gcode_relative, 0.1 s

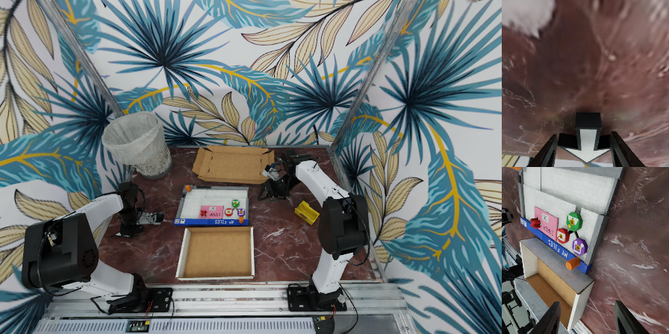R 331 -133 127, -10 61 -79, 21 -76 -61, 52. L 245 415 20, -6 27 -96, -97 -25 -1, 50. Camera -38 -64 798, 62 -1 -78, -1 -100 1

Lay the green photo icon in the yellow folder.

T1 G91 G1 X0.0 Y0.0 Z0.0 A0.0 B0.0 C0.0 S52.3
T2 G91 G1 X0.0 Y0.0 Z0.0 A0.0 B0.0 C0.0 S50.0
